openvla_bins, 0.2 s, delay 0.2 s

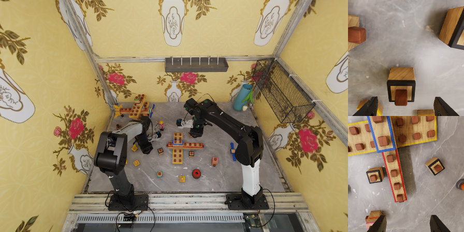R 124 98 850, -4 57 82, 19 -80 57, 47. L -181 208 921, 0 66 75, 55 63 -55, 63. Camera 882, -2 -65 -76

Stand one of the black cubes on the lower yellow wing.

128 128 128 128 128 129 136 128 132 132 128 128 128 183
